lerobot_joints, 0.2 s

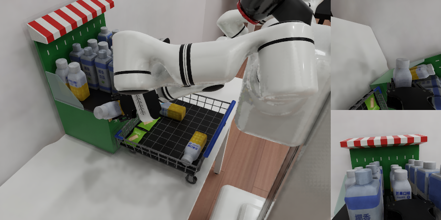R joints 50 116 -153 -71 -39 73 -249, 543 -61 255, 98 0 -18, 0 -100 0, 46. L joints -70 -88 172 125 -12 -105 -192, 409 164 258, 82 9 -57, 55 -43 72, 46. Camera 6 646 783, 33 -68 -65, -90 -44 0
{"right_j1.pos": 50.5, "right_j2.pos": 116.1, "right_j3.pos": -153.0, "right_j4.pos": -70.9, "right_j5.pos": -38.7, "right_j6.pos": 73.2, "right_j7.pos": -248.8, "right_grip.pos": 75, "left_j1.pos": -70.4, "left_j2.pos": -87.7, "left_j3.pos": 171.6, "left_j4.pos": 125.4, "left_j5.pos": -12.5, "left_j6.pos": -104.9, "left_j7.pos": -192.2, "left_grip.pos": 74}

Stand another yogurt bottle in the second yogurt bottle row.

{"right_j1.pos": 50.6, "right_j2.pos": 115.9, "right_j3.pos": -153.3, "right_j4.pos": -71.0, "right_j5.pos": -38.5, "right_j6.pos": 73.3, "right_j7.pos": -248.6, "right_grip.pos": 4, "left_j1.pos": -69.0, "left_j2.pos": -91.3, "left_j3.pos": 173.4, "left_j4.pos": 124.2, "left_j5.pos": -5.9, "left_j6.pos": -109.7, "left_j7.pos": -183.1, "left_grip.pos": 1}
